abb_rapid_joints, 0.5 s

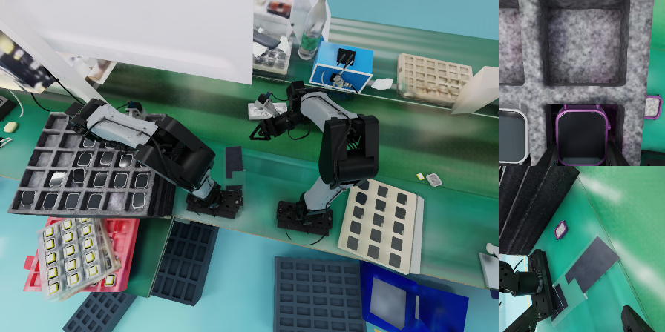R joints 18 97 64 -56 -53 -32, 237 48 129, -24 76 -60, 66 -33 -68, 72. L joints 73 82 67 -68 15 63, 122 411 155, 29 4 -96, 16 -99 0, 41. Camera -120 14 765, 34 6 -94, 17 -98 0
T_ROB_R: MoveAbsJ [17.8,97.2,63.6,-56.0,-52.7,-31.6], vmax, fine, tool0;
T_ROB_R: g_MoveTo 72.3;
T_ROB_L: MoveAbsJ [72.7,82.1,67.2,-67.7,15.5,62.6], vmax, fine, tool0;
T_ROB_L: g_MoveTo 41.1;

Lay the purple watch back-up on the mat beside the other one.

T_ROB_R: MoveAbsJ [14.6,104.0,70.4,-60.3,-59.6,-17.0], vmax, fine, tool0;
T_ROB_R: g_MoveTo 72.1;
T_ROB_L: MoveAbsJ [71.6,82.9,80.4,-82.8,19.8,62.1], vmax, fine, tool0;
T_ROB_L: g_MoveTo 36.2;
